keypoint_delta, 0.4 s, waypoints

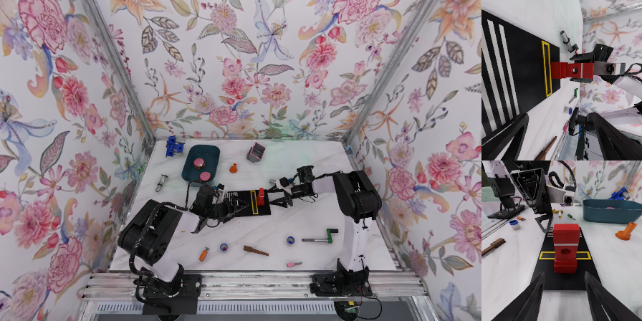R 146 828 463, -96 28 -7, -7 2 100, 57. L 8 805 395, 87 40 29, 42 -91 1, 94. Camera 882, 1 77 63, 100 -1 0

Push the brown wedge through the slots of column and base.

R500485503499495494497490503 L500500500500500500500500500
